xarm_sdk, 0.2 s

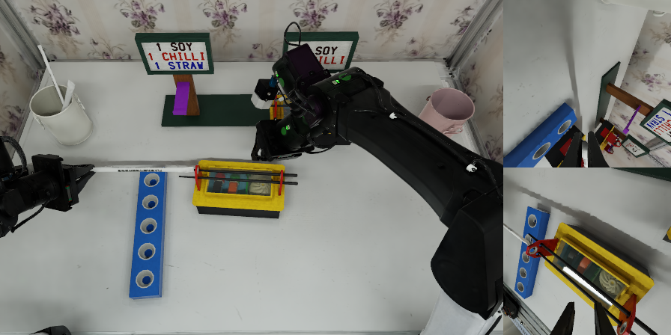R 357 -26 148, 10 50 -86, 39 -82 -43, 17. L 352 327 99, 69 -38 -62, 67 0 74, 4. Camera 8 -9 717, 49 0 -87, 0 -100 0
right.set_servo_cartesian([357.3, -25.9, 147.7, -153.4, -16.1, 17.4])
right.set_gripper_position(171)
left.set_servo_cartesian([351.8, 327.1, 98.9, 129.7, 14.4, 73.0])
left.set_gripper_position(44)

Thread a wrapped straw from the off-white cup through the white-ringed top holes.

right.set_servo_cartesian([357.1, -26.0, 147.5, -153.4, -16.0, 17.5])
right.set_gripper_position(176)
left.set_servo_cartesian([352.8, 328.1, 103.3, 129.3, 13.1, 73.3])
left.set_gripper_position(0)
